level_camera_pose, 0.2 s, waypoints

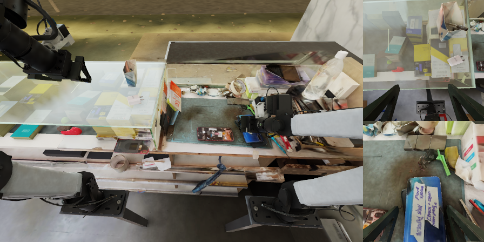R 298 521 408, -9 77 63, 99 10 2, 92. L -333 246 379, 3 88 48, 100 1 -8, 92. Camera 549, -2 77 64, 100 2 0
R575630352491577563599510502092 L417561345503588548600501492092

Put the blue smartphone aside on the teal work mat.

R575632353489576564599512503092
